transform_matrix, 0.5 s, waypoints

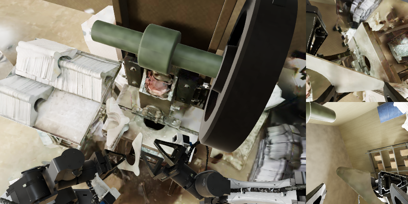R 123 13 277, 54 79 29, -11 41 -91, 93. L 105 114 186, 34 -76 -55, -28 48 -83, 66. Camera -35 10 895, 45 -1 -90, 0 -100 1
right matrix: 0.833 -0.109 0.542 0.123 -0.459 0.411 0.788 0.013 -0.309 -0.905 0.292 0.277; gripper: 0.093
left matrix: -0.899 -0.277 0.339 0.105 -0.435 0.478 -0.763 0.114 0.049 -0.833 -0.550 0.186; gripper: 0.066

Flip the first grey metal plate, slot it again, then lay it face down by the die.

right matrix: 0.842 -0.097 0.530 0.121 -0.447 0.424 0.788 0.016 -0.301 -0.901 0.313 0.287
left matrix: -0.910 -0.246 0.333 0.102 -0.412 0.456 -0.789 0.108 0.042 -0.855 -0.516 0.190; gripper: 0.055
